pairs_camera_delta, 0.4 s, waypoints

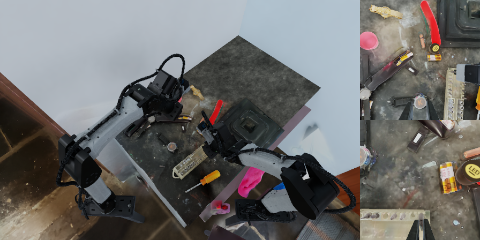R 114 104 945, -37 0 93, 75 -58 30, 5. L -8 -38 836, 44 13 89, 72 54 -44, 15. Camera 936, -2 -49 -87

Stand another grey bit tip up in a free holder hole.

R: position x=+2 y=+4 z=+4 rotation rx=+0.4 ry=-0.4 rz=-0.5 grip=-5 | L: position x=-1 y=+2 z=+2 rotation rx=-0.7 ry=-0.5 rz=+0.2
